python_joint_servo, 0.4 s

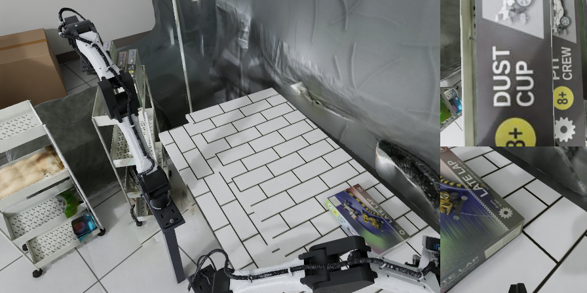R joints -37 143 119 -44 -59 -70, 518 -400 79, 67 57 -48, 68 -73 9, 0. L joints 95 119 138 -84 17 23, 13 650 270, 26 43 -87, 91 -40 8, 34. Camera -142 -441 930, 36 59 -72, 85 -52 0
right.servo_j([-0.646, 2.494, 2.076, -0.764, -1.031, -1.230])
right.gripper.move(0.000)
left.servo_j([1.650, 2.072, 2.411, -1.471, 0.297, 0.409])
left.gripper.move(0.034)

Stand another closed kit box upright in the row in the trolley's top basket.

left.servo_j([1.619, 2.027, 2.184, -1.297, 0.267, 0.385])
left.gripper.move(0.027)
